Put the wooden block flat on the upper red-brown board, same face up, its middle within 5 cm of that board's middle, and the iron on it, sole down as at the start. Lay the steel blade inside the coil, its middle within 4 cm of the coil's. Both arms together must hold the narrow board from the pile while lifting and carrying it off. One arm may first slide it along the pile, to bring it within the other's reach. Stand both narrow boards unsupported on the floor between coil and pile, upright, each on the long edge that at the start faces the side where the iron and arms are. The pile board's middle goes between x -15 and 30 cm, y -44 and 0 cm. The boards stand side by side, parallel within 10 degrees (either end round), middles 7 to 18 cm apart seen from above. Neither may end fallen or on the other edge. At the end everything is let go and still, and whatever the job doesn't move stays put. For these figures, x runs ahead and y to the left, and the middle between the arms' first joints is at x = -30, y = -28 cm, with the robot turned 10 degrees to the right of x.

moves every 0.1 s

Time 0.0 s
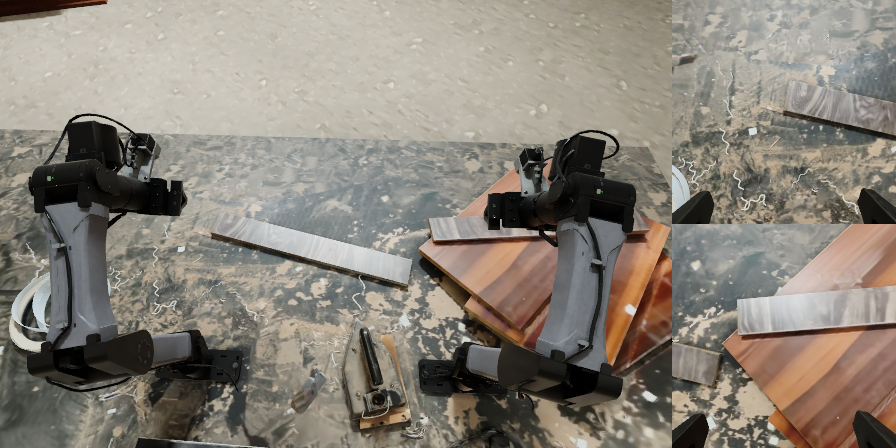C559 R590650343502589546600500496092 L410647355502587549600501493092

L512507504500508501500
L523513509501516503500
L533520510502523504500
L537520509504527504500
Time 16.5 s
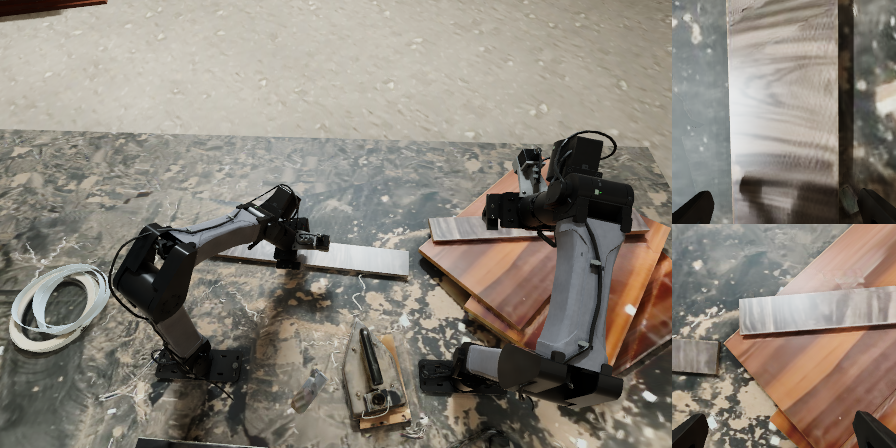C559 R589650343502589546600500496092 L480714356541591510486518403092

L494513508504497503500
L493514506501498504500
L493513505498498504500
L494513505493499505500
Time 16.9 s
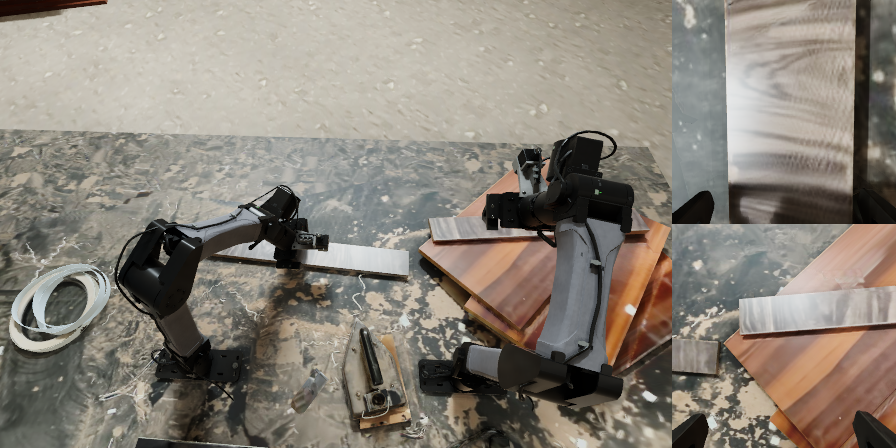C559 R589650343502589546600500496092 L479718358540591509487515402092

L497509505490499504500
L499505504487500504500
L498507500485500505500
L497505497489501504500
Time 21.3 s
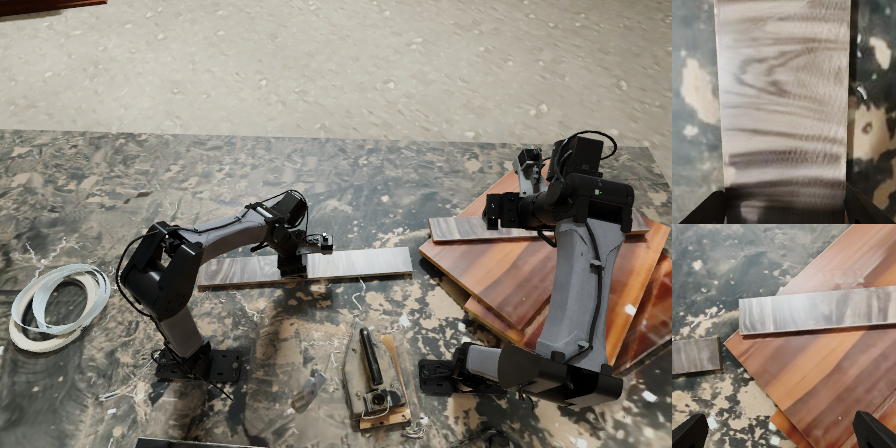C559 R589650343502589546600500496092 L480716347534594496504494400075

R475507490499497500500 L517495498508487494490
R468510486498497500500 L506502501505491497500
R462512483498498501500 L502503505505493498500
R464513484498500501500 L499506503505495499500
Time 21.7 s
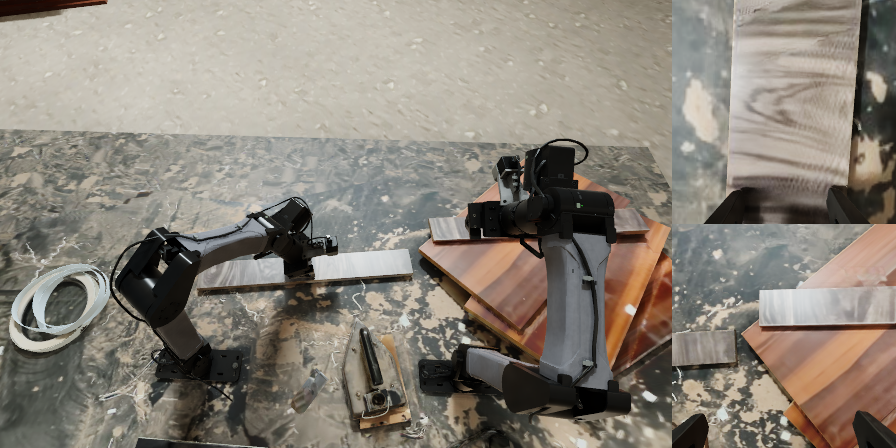C559 R578652339499589546600500503092 L484716346539592502513497401053

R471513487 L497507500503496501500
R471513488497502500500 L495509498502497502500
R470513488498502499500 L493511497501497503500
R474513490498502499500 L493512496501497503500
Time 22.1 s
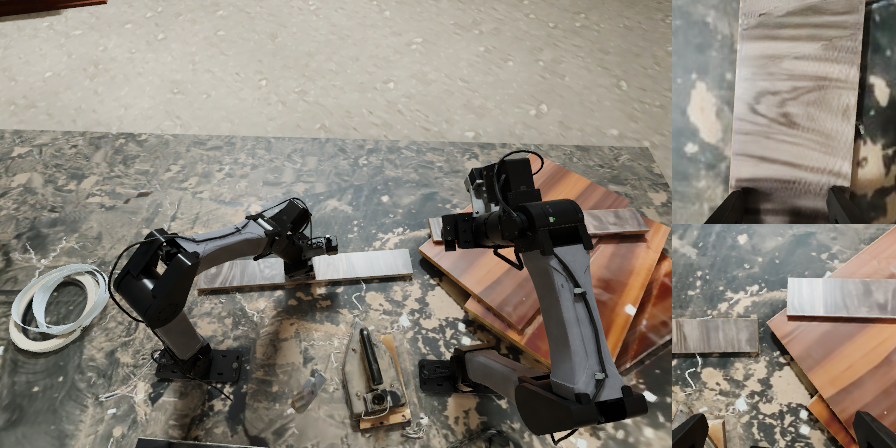C559 R568654336497590544600500507092 L484716346540592503513498401053

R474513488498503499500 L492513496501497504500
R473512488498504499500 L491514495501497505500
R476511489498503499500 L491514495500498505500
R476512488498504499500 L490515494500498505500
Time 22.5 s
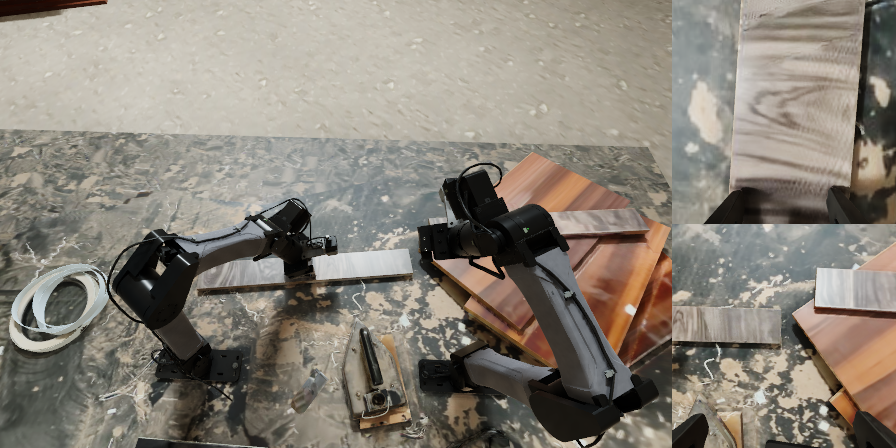C559 R555657331495590543599501511092 L484716346540591504514498401053

R475514487498504499500 L489516493500498506500
R476514487498503498500 L489516493500498506500
R476516484498503498500 L488516493499498506529
R477517481498503497500 L488517492499498506529
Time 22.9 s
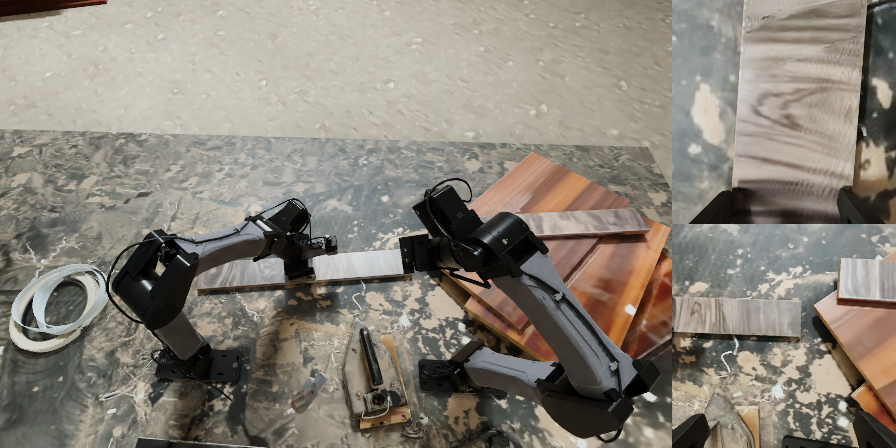C559 R546659326492590542599502513092 L485716346541591505514499401074

R480518482498503497500 L488516492499498506516
R482518479498503497500 L488513491499498506511
R483520476498503496500 L487509490499498506511
R485518477498502496500 L487508490499498506506
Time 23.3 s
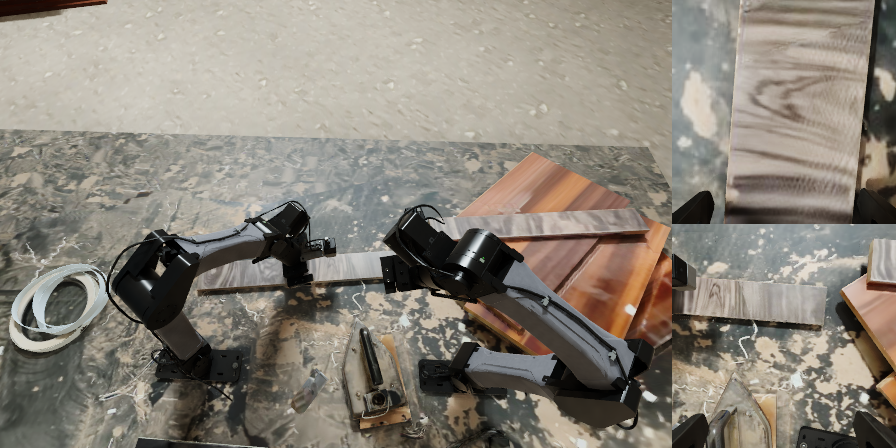C559 R537663318490591540598503517092 L483718345538592504515498401092

R488519474498503496494 L491498493500499505500
R490520471498503495494 L494488496502499503500
R493520472498503494500 L496485498
R495521470498503494500 L498475502504499500500
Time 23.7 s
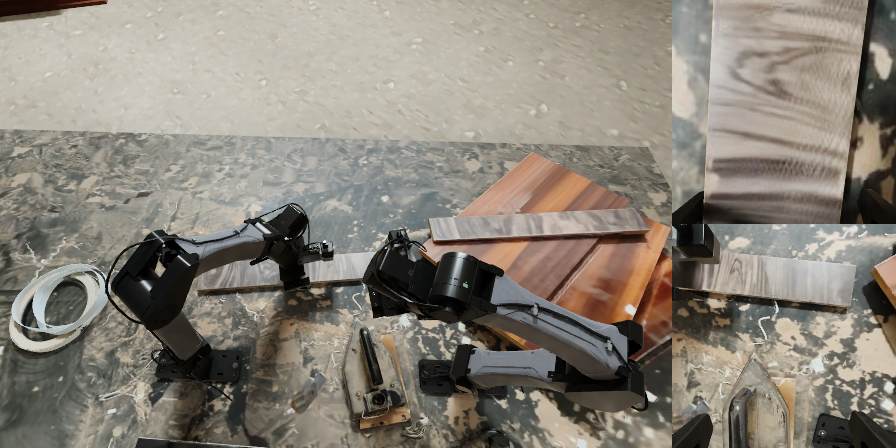C559 R530666308487591539598506520087 L480719343535594501515495401092

R497522469499503493500 L499467505504499499500
R499522471499503492500 L500465506505499498500
R500521470499503491493 L498462511505499497500
R499522470500503491493 L495462515504498496500
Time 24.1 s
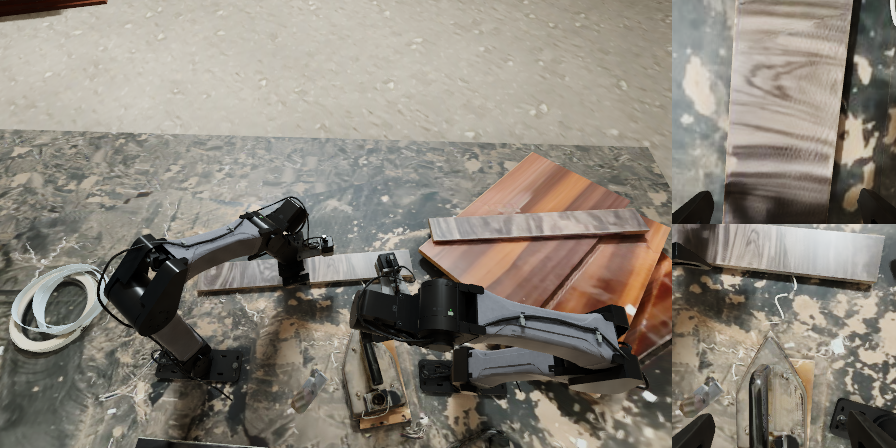C559 R524670297484592536597508523082 L480712344535594502516496401092

R500521470500502491500 L493463518504498496500
R502522470501502491500 L490460522504498494500
R502522471501503491500 L488459524504499493500
R501523471502502491500 L486457527505499492500
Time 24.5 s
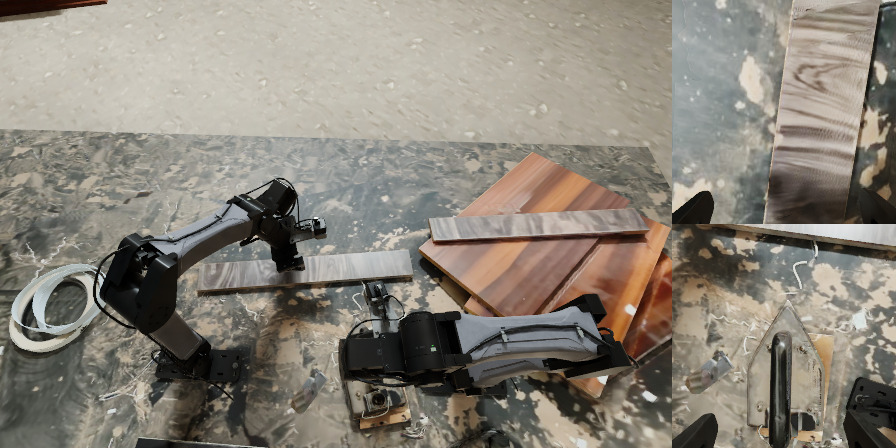C559 R520675285484593533596507526081 L476703352538592505521497402092

R503520480503503492500 L490463521505500493500
R507518491503503493495 L492467515504501494500
R508516499504503494495 L493471512503502494500
R509516502504502493500 L493472513503501494500
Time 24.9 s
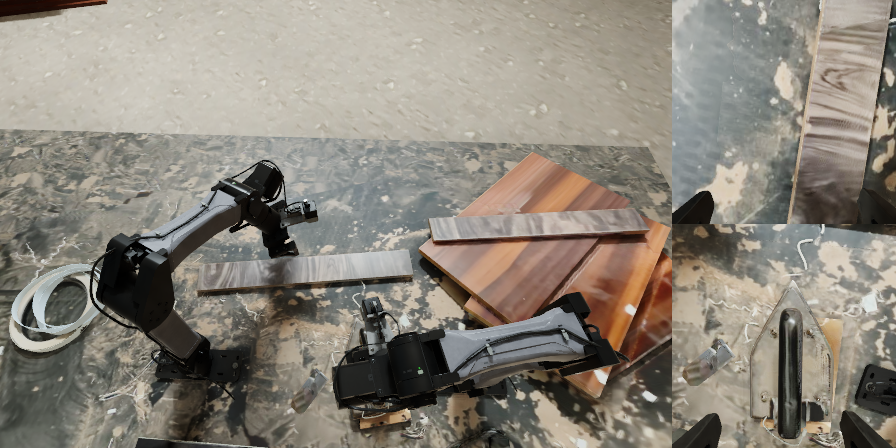C559 R519678280486594532597506524076 L473697357541591507522497402092

R508515501504501493500 L494476512503501495500
R508513502504501493500 L496480509502501496500
R508513502504500493500 L498484507502501496500
R509512503504500493500 L498487507502501496500
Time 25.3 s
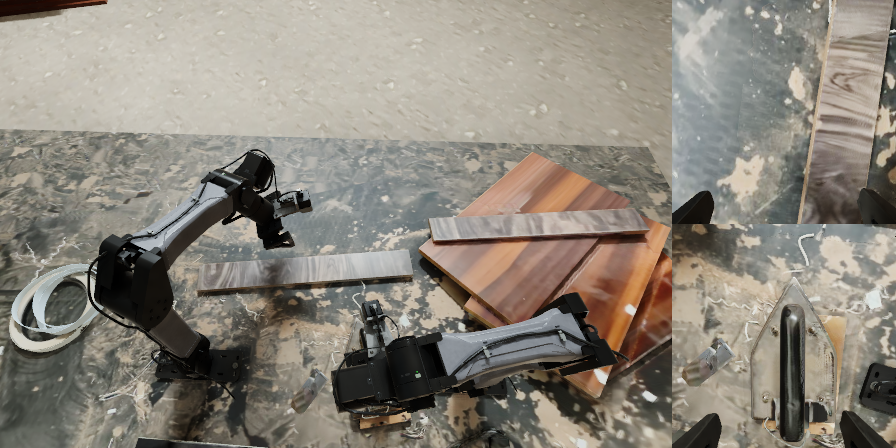C559 R518680279486594532597507523076 L471691361544589509523498403092

R509512503504500493500 L498489507501501497500
R509512503504500493500 L498488508502501497500
R509512503504499493500 L499488508502500497500
R510511503504499493500 L499491506
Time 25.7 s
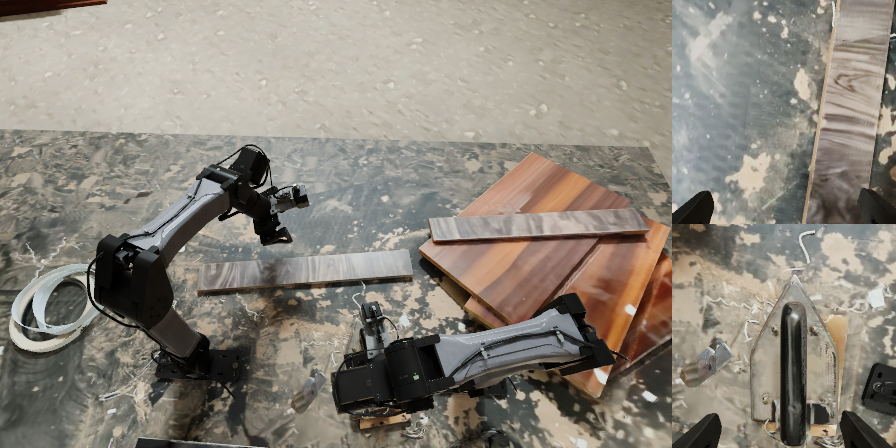C559 R518682279486594532597507523076 L469689363546588509523498403092

R510509503504499493500 L500493504
R510508504504500493500 L501494504
R510507504504500493500 L502495504
R510507504504500492500 L502495504
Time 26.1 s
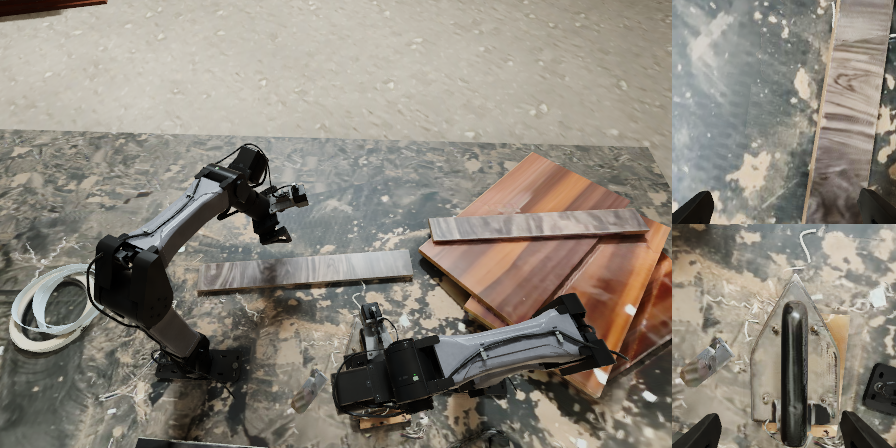C559 R518682279486594532597507523076 L469689363546588509523498403092

R510507504504500492500 L502495504
R510507504504499492500 L502495504
R510507504504499492500 L502495504
R510507504504499492500 L502496504
R510507504504499492500 L501498502
R510507504504499493500
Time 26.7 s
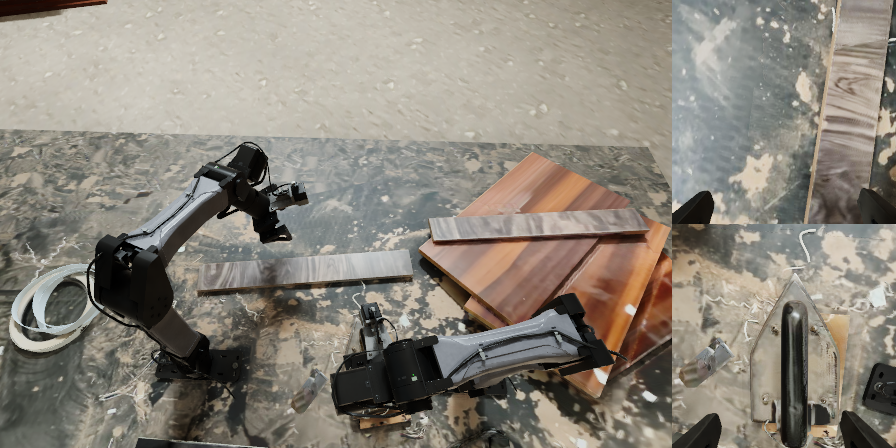C559 R518682279486594532597506523076 L470688364547588510523499403092

R510506504504499493500
R510505504504500494500
R509503504503500495500
R509503504503500495500
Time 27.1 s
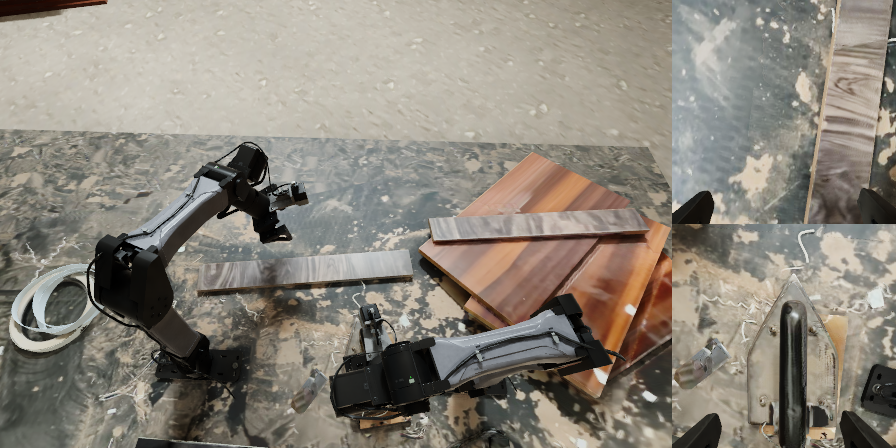C559 R518683279487593533597505524076 L470688364547588510523498403092

R509503504503500495500
R510503504503500495500
R510503504503500495500
R510503504503500495500
R510503504503500495500
R509503504503500495500
R509502503502500495500
R506502503501500496500
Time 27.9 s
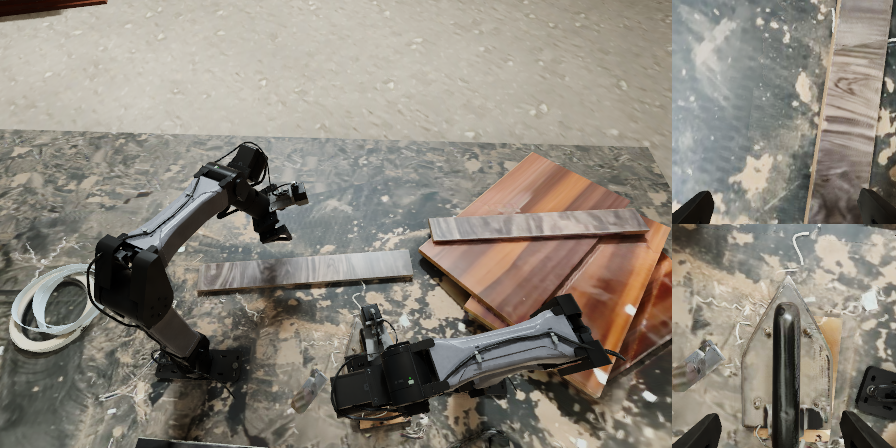C559 R519683279489593535597503524076 L470688364547588510523498403092

R505501502501500497500
R504501502501500497500
R504501502501500497500
R504501502
R504501502
R504501502
R504501502
R503501501
R503501501
R503501501
R503501501
R503501501
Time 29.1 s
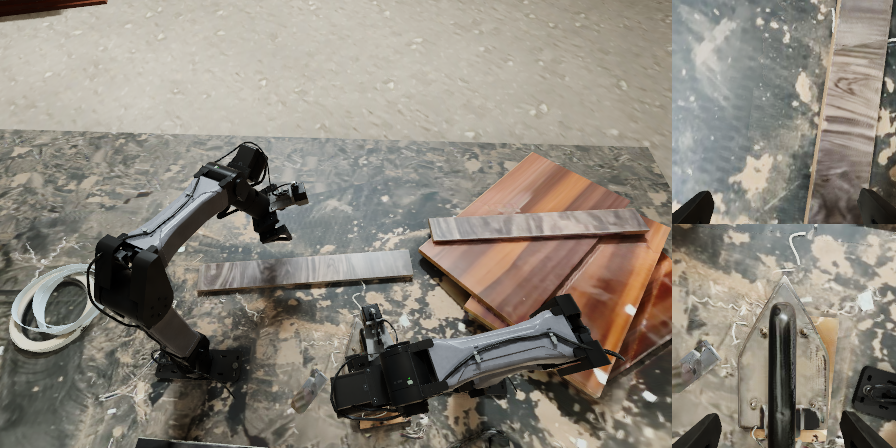C559 R520684279490593535597501524076 L470688364547588510523498403092

R502501501
R502501501
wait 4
R500501500
R499502500499501500500
R499503500
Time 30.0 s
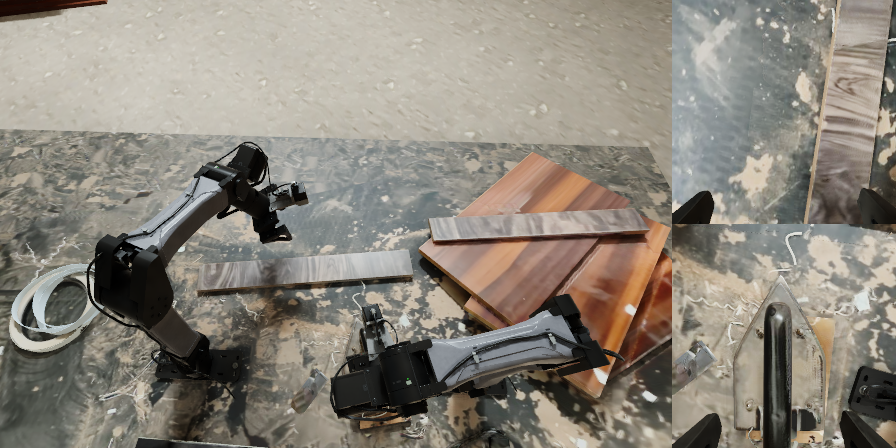C559 R521684280492593535597499524076 L470688364547588510523498403092

R499502500
R498502500
R497501500
R497501499
R497501499
R497501499
R497501499
R497500499
R497500499
R497500500
R497500500
R497500499
R497500499
R497500499
R494508500
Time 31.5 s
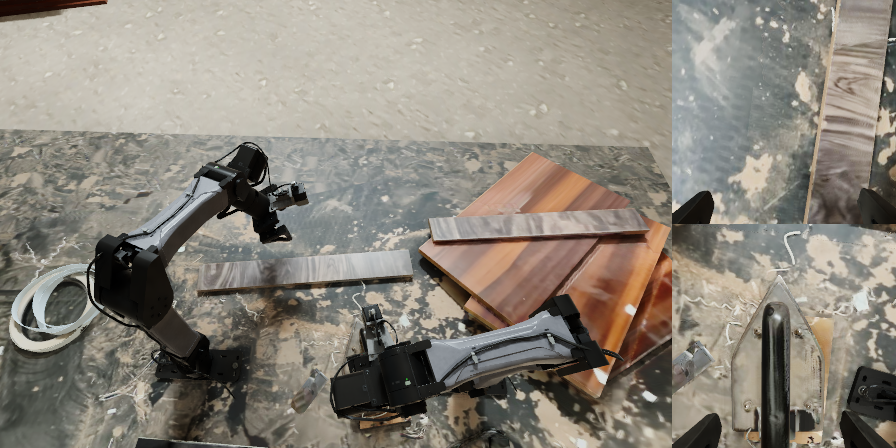C559 R521684280492593536597499524076 L470688363547588509523498403092

R490516500
R491522499498500502494
R490522499498500504494
R489513499498500505500
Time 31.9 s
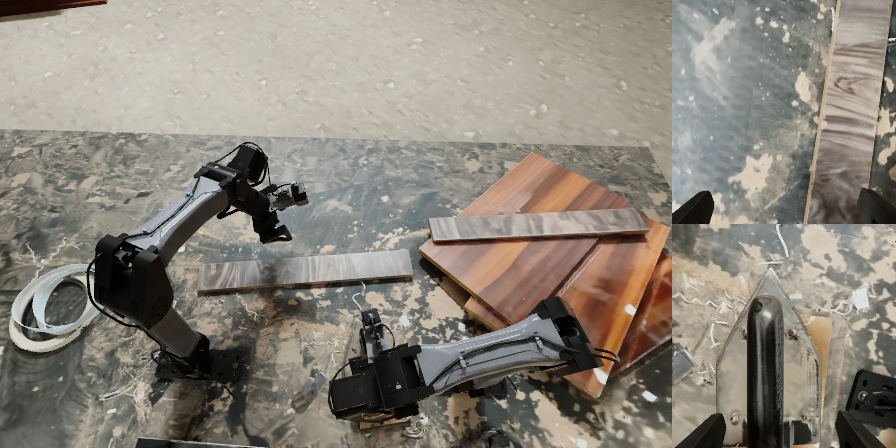C559 R522691280496593536597494524071 L470688363547588509523498403092

R488509499497500506495
R488508499497500506495
R491510499498500505500
R491507499498500505500
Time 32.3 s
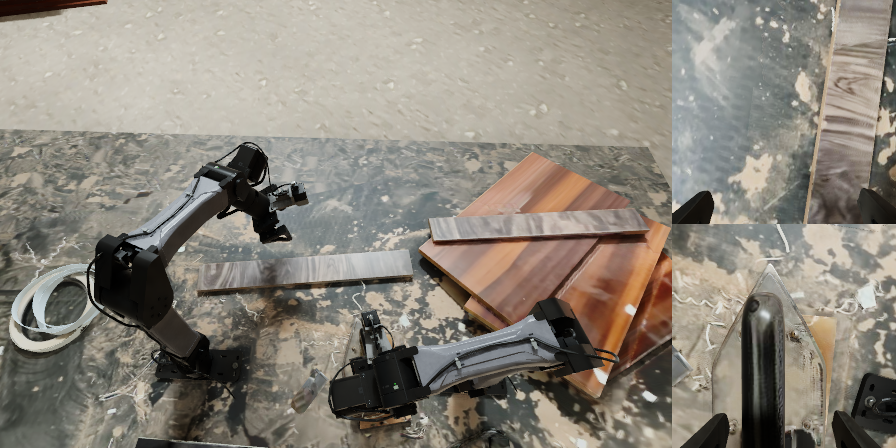C559 R522694280496593536597495523066 L470688363547588509523498403092

R490505498498500505494
R490506498498500506495
R491507499498500505500
R492508499498500505500
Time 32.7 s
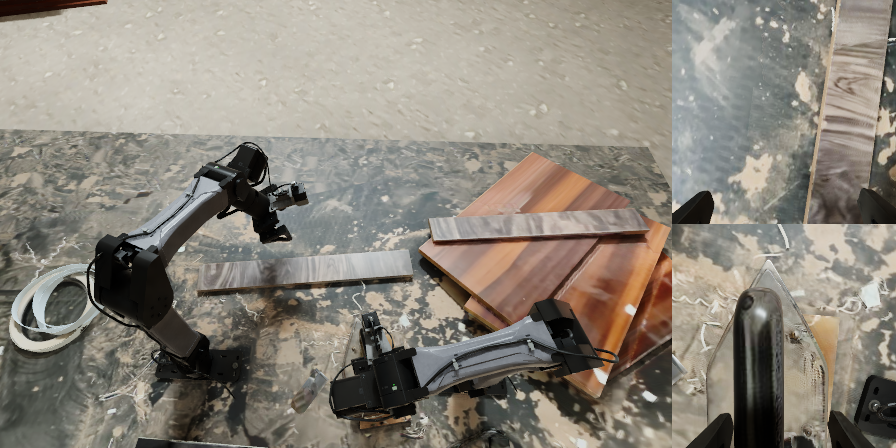C559 R523697280496593536597495523061 L470688363547588509523498403092

R490505498498500505500
R490502498498500506500
R490500498498500506500
R491499499498500505500
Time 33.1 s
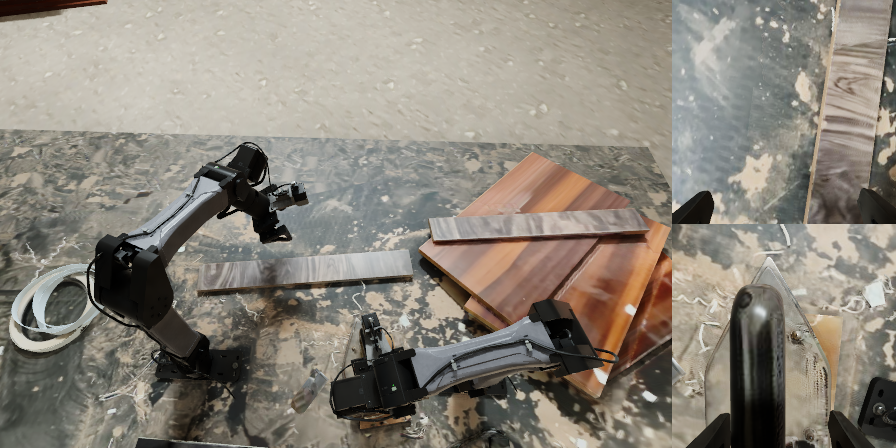C559 R522699280496593536597495523061 L470688363547588509523498403092

R491498499498500505500
R491498499498500505500
R491498499498500505500
R491498499498500505500
R491498499498500505500
R491498499498500505500
R492498499498500504500
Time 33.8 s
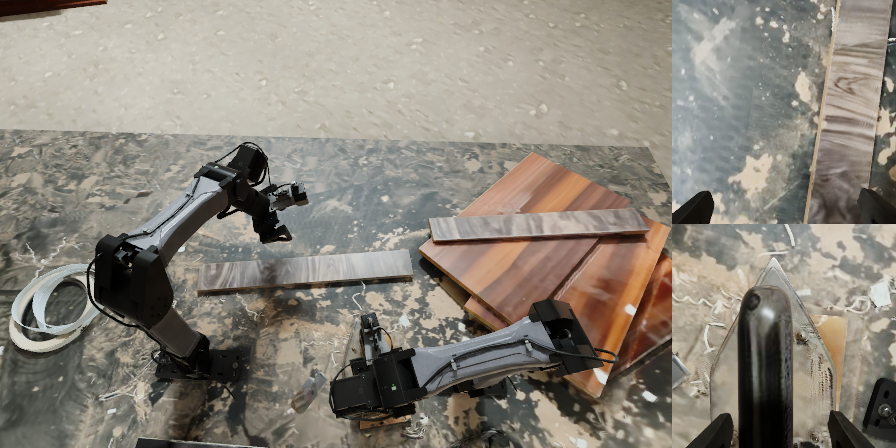C559 R522699280494593536597497523061 L470688363547588509523498403092

R495498499498499503500
R497498499
R498498498
R499498498
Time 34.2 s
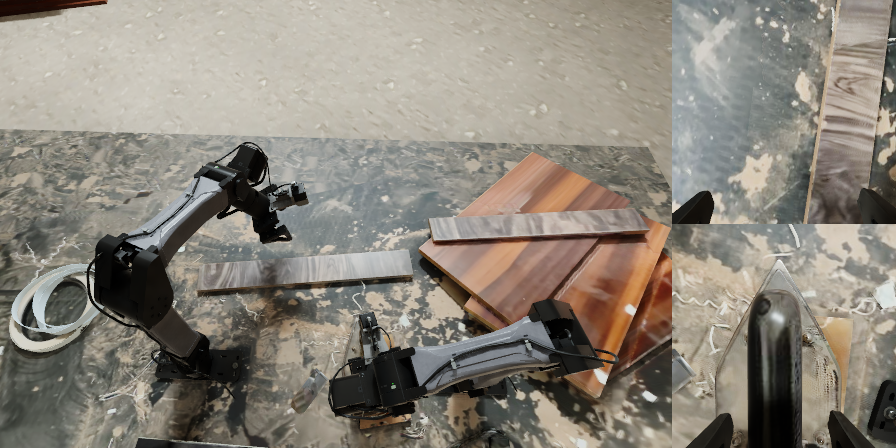C559 R520699280493593536597499523061 L470688363547588509523498403092

R499498498
R499498498
R499498498
R499498498
R499498498
R499499498
hold
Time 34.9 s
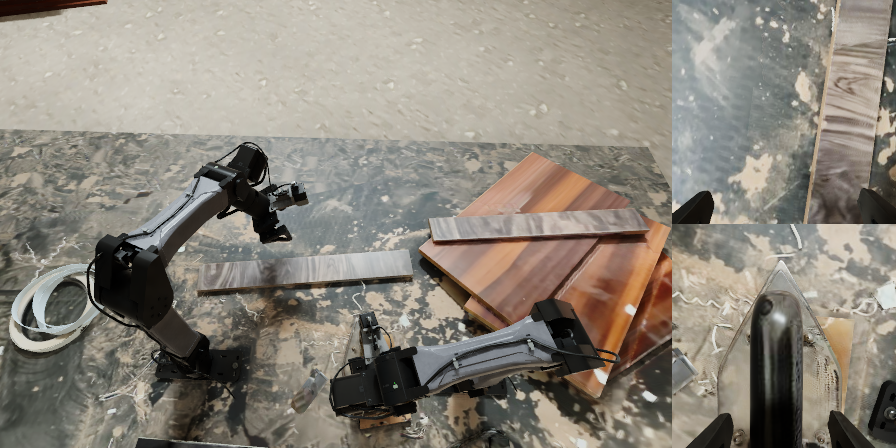C559 R520698280492593535597499524061 L470688363547588509523498403092

hold
hold
R500500498499500500460
R500500499499500500460
R500500499499500500460
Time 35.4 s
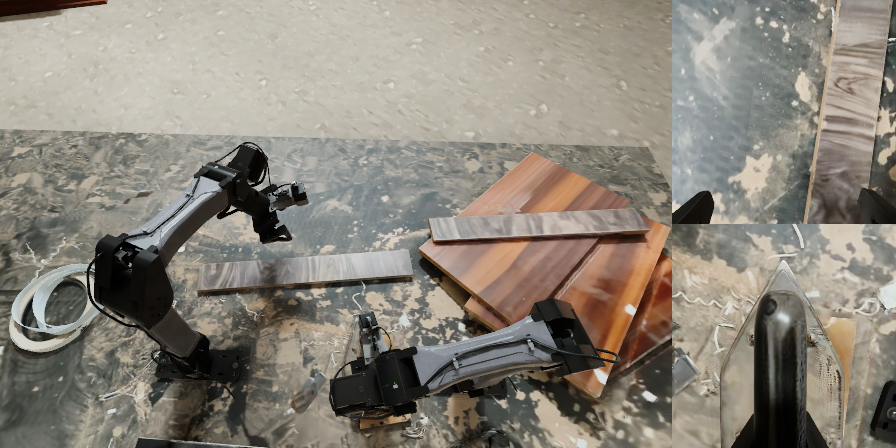C559 R520698280491593535597500524023 L470688363547588509523498403092

R501500499499500499478
R501500499499500499479
R501500499499500499479
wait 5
R505487500
R510474501
R508462503
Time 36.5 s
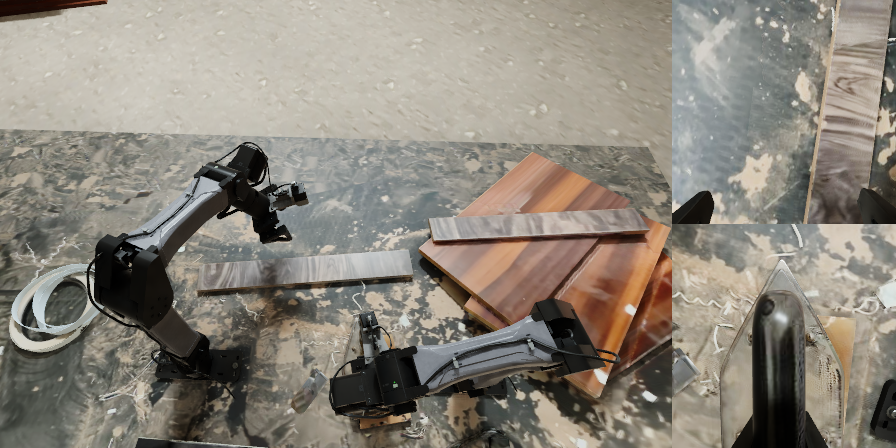C559 R520698280492594534597500523023 L470688363547588509523498403092

R507451506
R503443517502502501490
R495439532506504505490
R489443547509506508490
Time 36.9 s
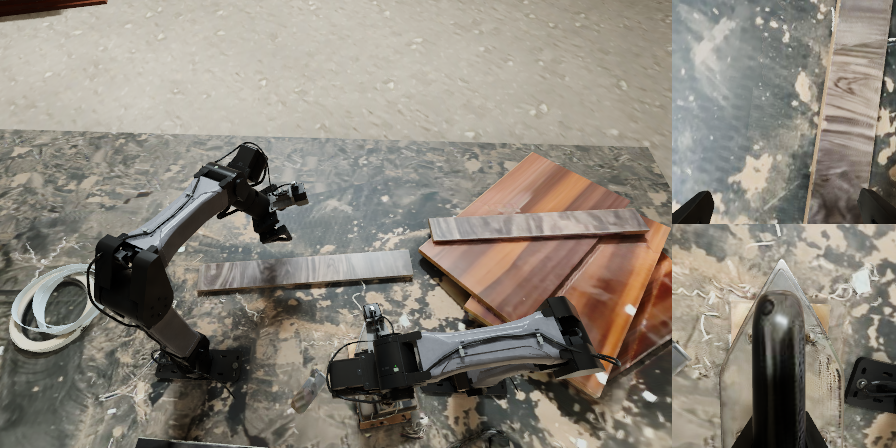C559 R524692280500597526598495521023 L470688363547588509523498403092

R488448555512506509490
R490453554512505508490
R495456553513504506490
R497456554513504506490
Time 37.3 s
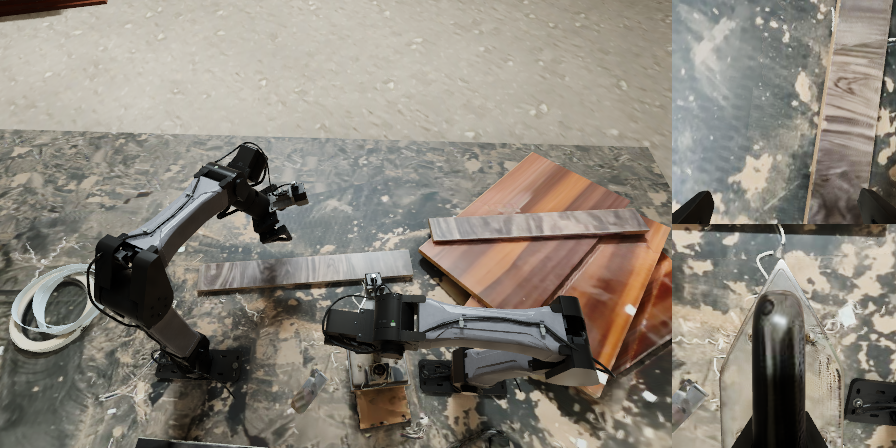C559 R522686293500597526599497510023 L470688363547588509523498403092

R497455555513504506490
R500453556513504507490
R502453556514504507490
R503454551514504508490
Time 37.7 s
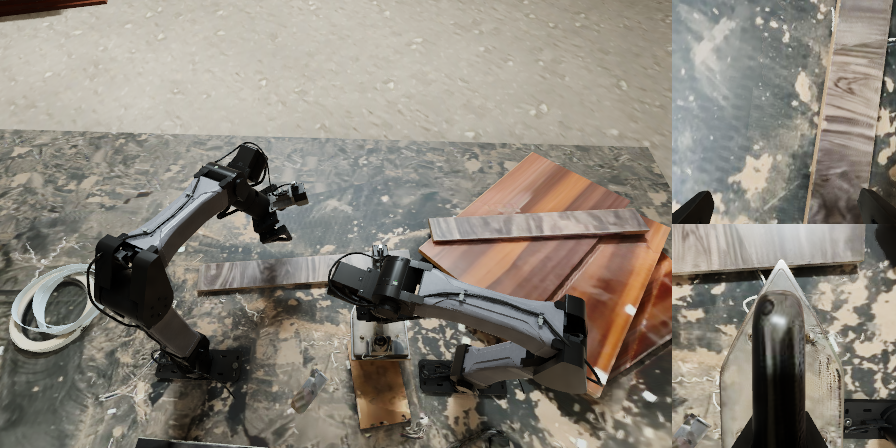C559 R525682308504596526600496500023 L470688363547588509523498403092

R509456549514504507490
R513456548514505506490
R514457545514505506490
R518456545514505506490
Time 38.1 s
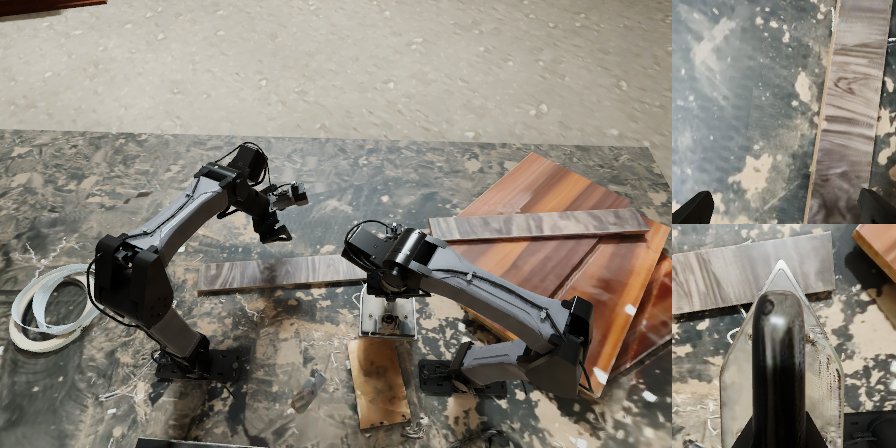C559 R531680319507597525600495492023 L470688363547588509523498403092

R521456545514505506490
R522457543515504505490
R525456543516504504490
R527456542516504504490
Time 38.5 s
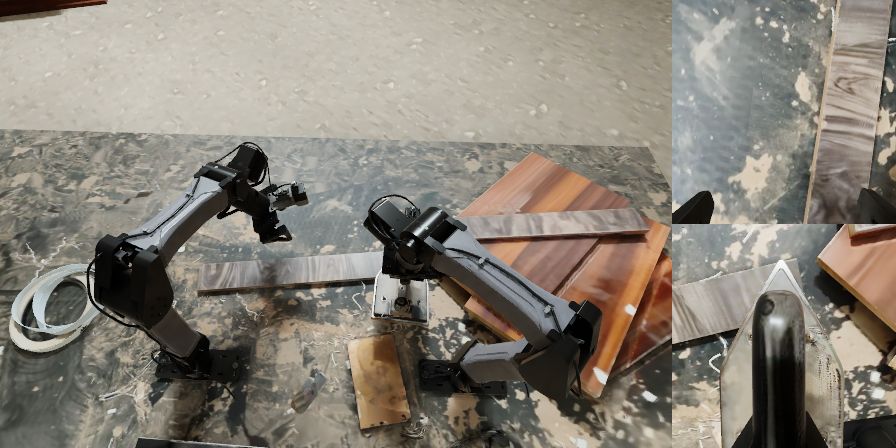C559 R541679327510597523599494485023 L470688363547588509523498403092

R526456540516504504490
R529455539517505503490
R532455537517505502490
R530456535517504502490
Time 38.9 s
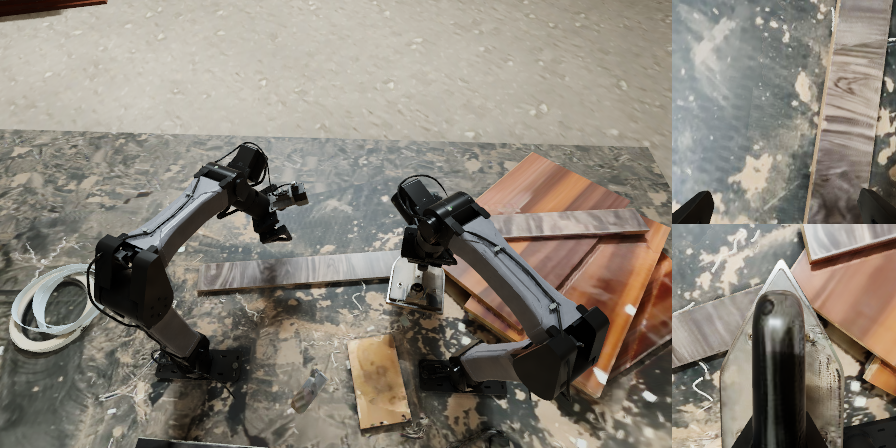C559 R552678334511597521597494476023 L470688363547588509523498403092

R534456533517504501490
R537456532518504500490
R536456530518504500490
R539456529518505499490
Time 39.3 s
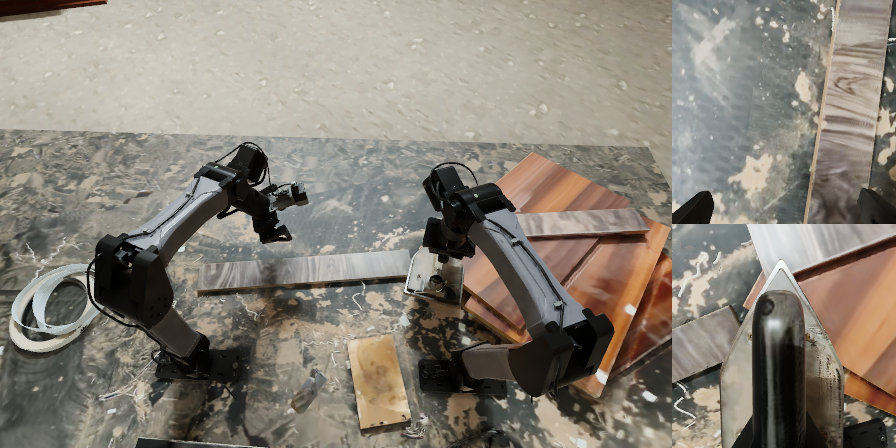C559 R564677338513597518595493469023 L470688363547588509523498403092

R540454528519505498490
R538454528519504498490
R541454526519504496490
R543455525519504495490
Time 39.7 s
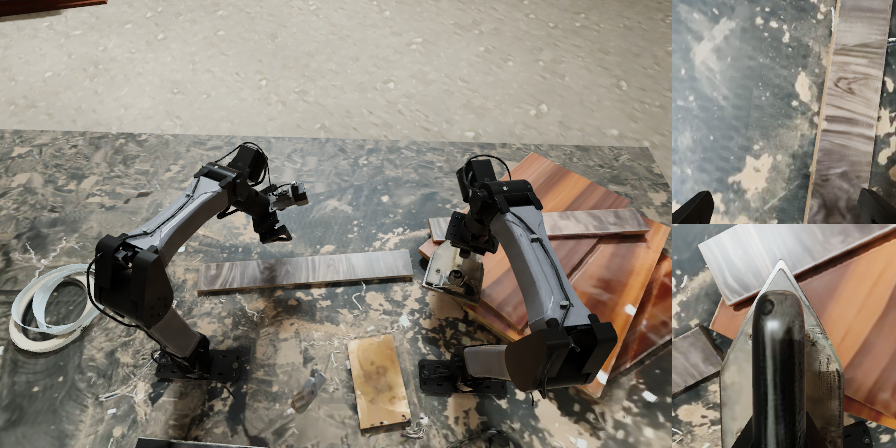C559 R577676340514598516592493462023 L470688363547588509523498403092

R541456524518504495490
R544456521518504493490
R546455519518504493490
R543456518519504492490
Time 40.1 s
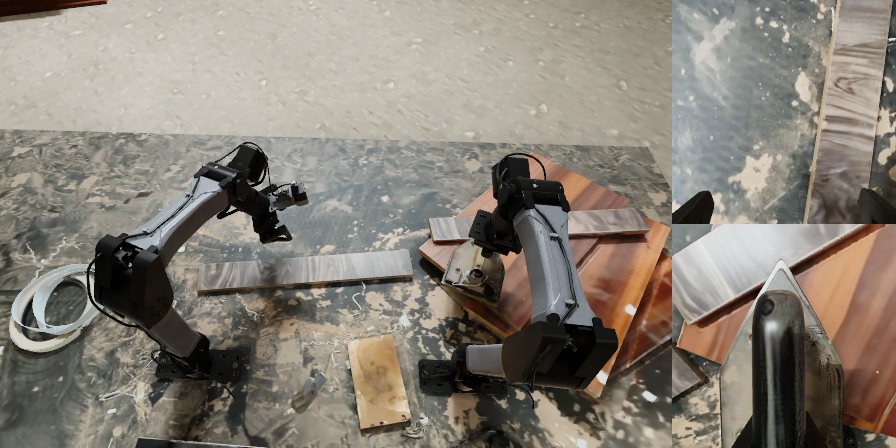C559 R589676339515598514589493455023 L470688363547588509523498403092

R546455516519504491490
R548455514518504490490
R547454514519504489490
R550454513518504487490
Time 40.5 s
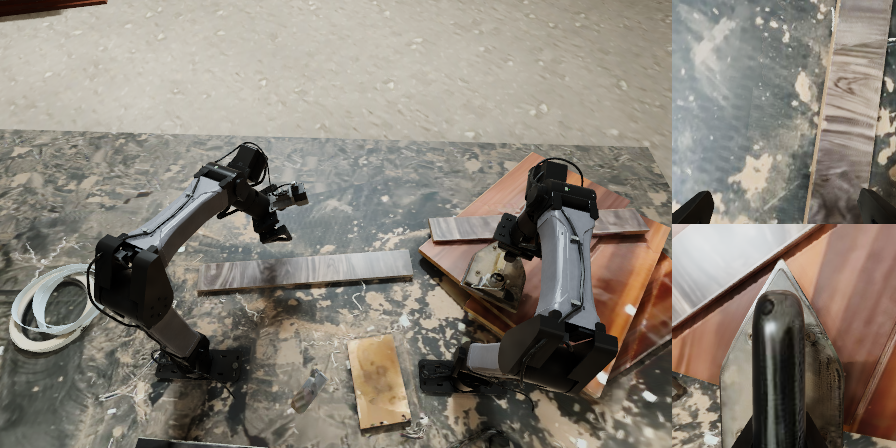C559 R601675335516598512585493448023 L470688363547588509523498403092

R552454512518504486490
R551454512518504486490
R553454510518504485490
R554453509518504483490
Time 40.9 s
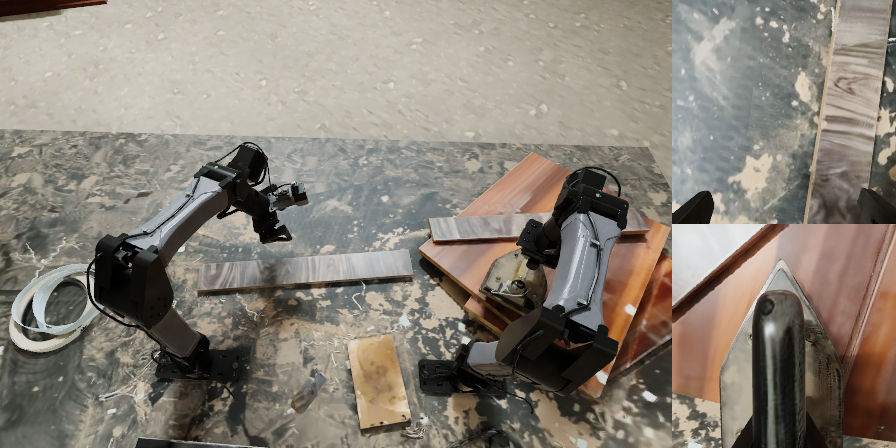C559 R611675331516598510582492443023 L470688363547588509523498403092

R552453510518504483490
R553453507518504481490
R555453504518504480490
R553453503517504479490
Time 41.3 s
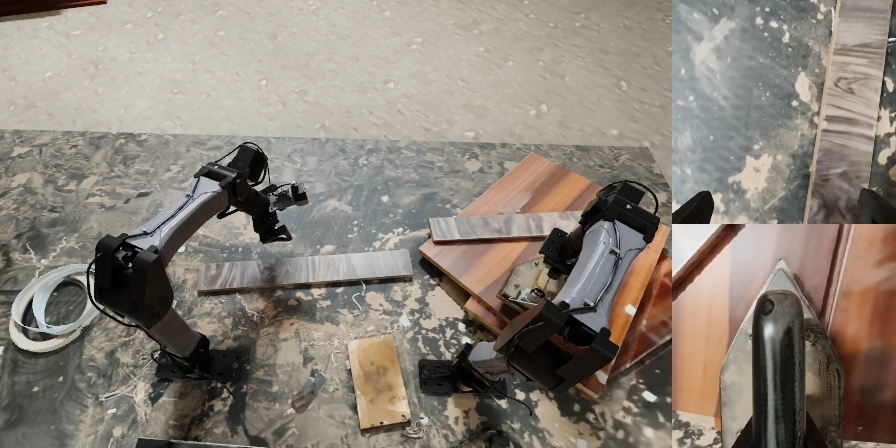C559 R621675325517598510578493437023 L470688363547588509523498403092

R555453499516504478490
R556454496515504477490
R555454495515503477490
R557455493514503475490
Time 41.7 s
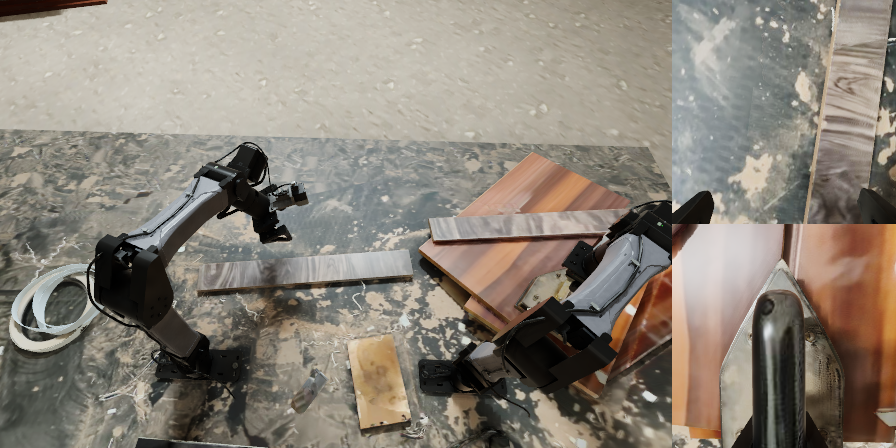C559 R630675317519598510573493432023 L470688363547588509523498403092

R558455492513503474490
R558456493512503474490
R560457491511503473490
R562459489510503473490
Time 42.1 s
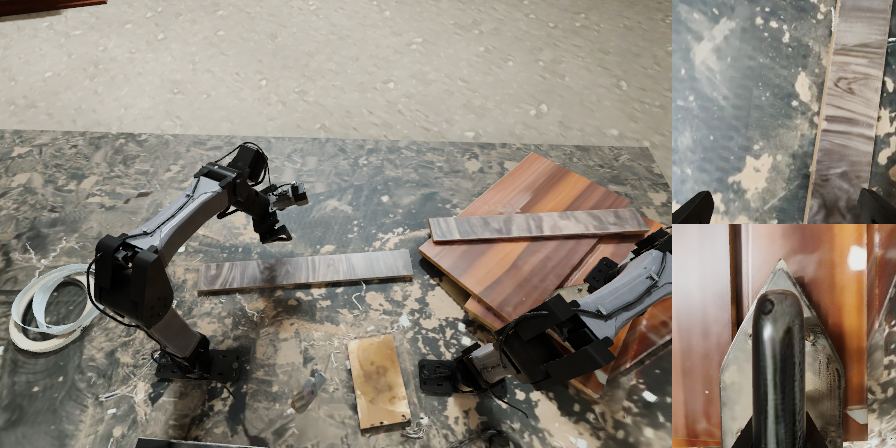C559 R639675307522597509567492427023 L470688363547588509523498403092

R555458497510502473490
R551459503509501473490
R547461507509500472490
R542464510509499473490
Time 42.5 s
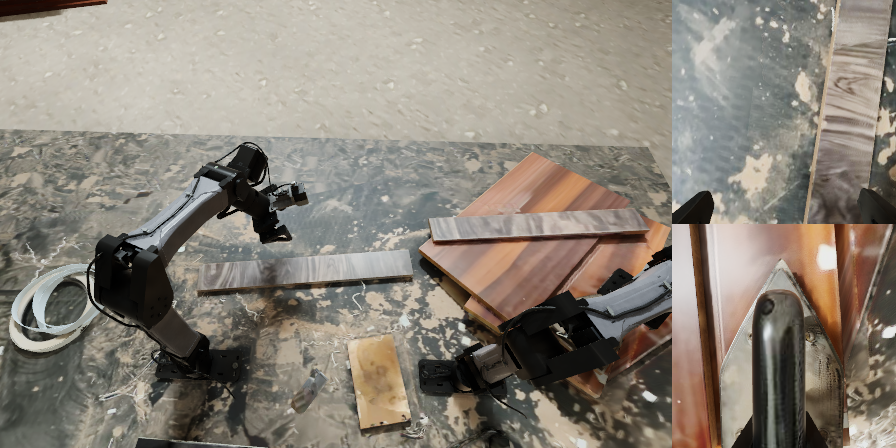C559 R644676303523597509565491425023 L470688363547588509523498403092

R540467512509499474490
R538466512509500474490
R539465513509500473490
R540466513509500472490
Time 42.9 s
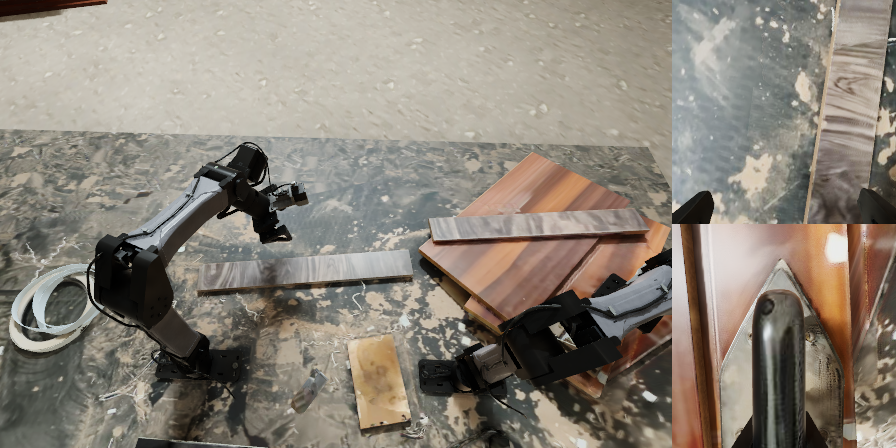C559 R644682302521597509566492426023 L470688363547588509523498403092

R540466514509500472490
R536470512508501474490
R530474508507501476490
R523478505505501480490
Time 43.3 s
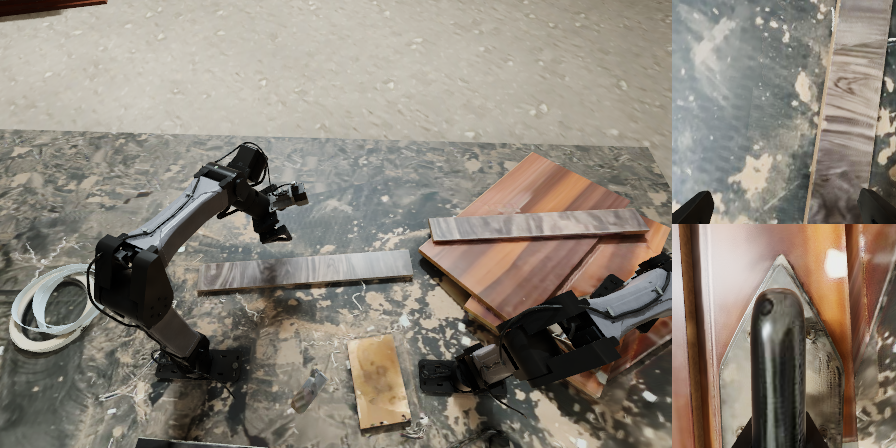C559 R646684303526596512567491426023 L470688363547588509523498403092

R520483504504501483490
R518487504503502487490
R518487503503502488490
R516490502502502490490
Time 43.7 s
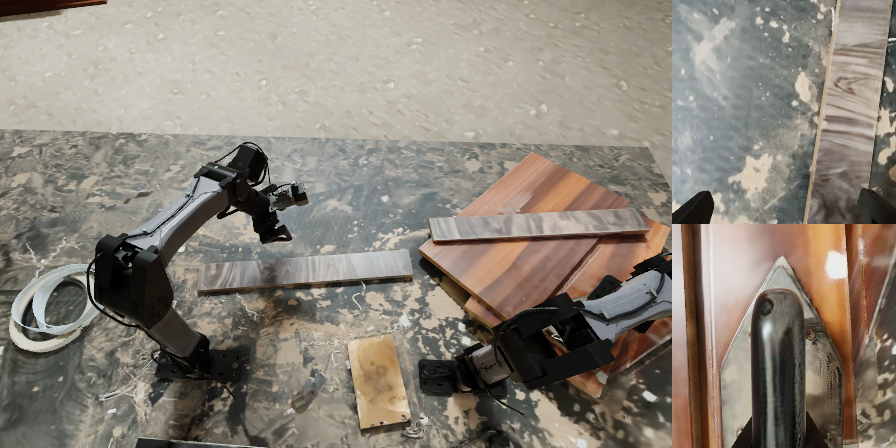C559 R646684304527595512567490427023 L470688363547588509523498403092

R514492502502502491490
R512494501501503492490
R511497500501503493490
R509499499500503495490
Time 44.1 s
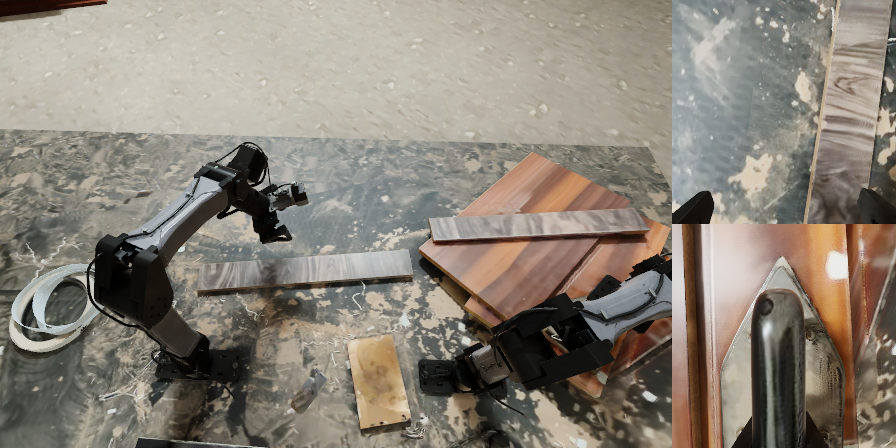C559 R646684304528595513567490427023 L470688363547588509523498403092

R508501499500503496490
R507501499500503496490
R508501498500503496490
R508501498500503496490
R508501498500503496490
R508501498500503496490
R508501498500503496490
R508500498500503496490
R508500498500503496490
R508500498500504496490
R508500498500504496490
R508500498500504496490
R508500498500504496490
R508500498500504496490
R508500498500503496490
